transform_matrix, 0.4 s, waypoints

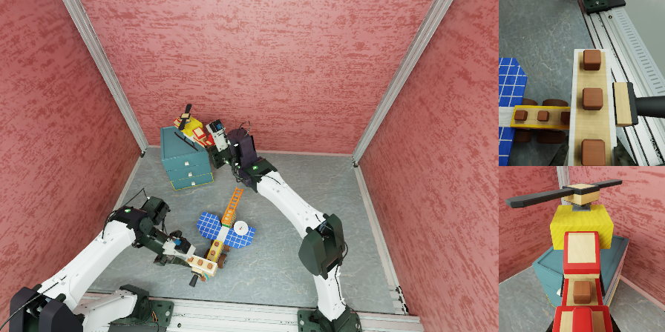R 461 115 339, 62 73 -27, 76 -65 -3, 31. L 127 143 174, -21 -74 -64, -96 27 1, 31. Camera -78 -48 896, 63 3 -77, 6 -100 1
right matrix: 0.204 0.756 0.623 0.461 0.186 -0.654 0.733 0.115 0.961 -0.034 -0.274 0.339; gripper: 0.031
left matrix: -0.161 -0.963 -0.214 0.127 -0.621 0.268 -0.736 0.143 0.767 0.014 -0.642 0.174; gripper: 0.031

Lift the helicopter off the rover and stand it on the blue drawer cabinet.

right matrix: 0.149 0.658 0.738 0.502 0.110 -0.753 0.649 0.157 0.983 -0.015 -0.184 0.331; gripper: 0.000
left matrix: -0.162 -0.963 -0.215 0.126 -0.621 0.268 -0.736 0.144 0.767 0.014 -0.642 0.174; gripper: 0.000
